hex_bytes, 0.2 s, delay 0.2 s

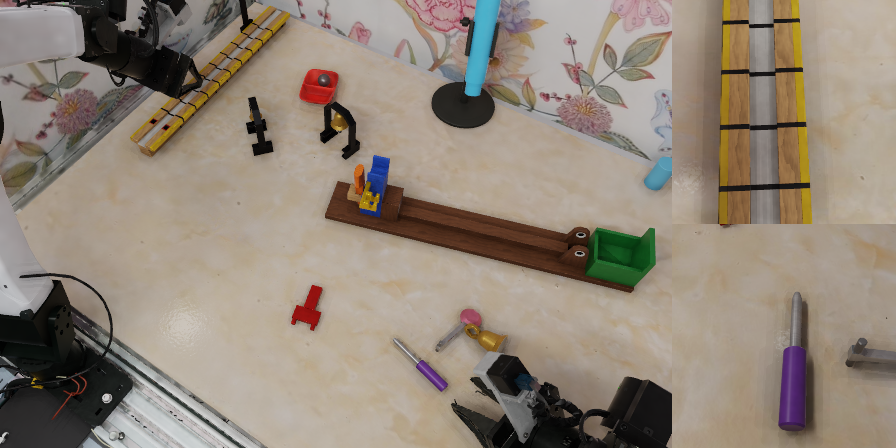R 161 674 191, -62 50 61, 70 0 71, 40. L -267 619 711, 35 77 54, 84 -1 -54, 75. Camera 714, -1 83 55, 100 1 0

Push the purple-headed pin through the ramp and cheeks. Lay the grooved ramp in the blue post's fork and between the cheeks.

80080080080080080093A80B7FF7FC807800801304
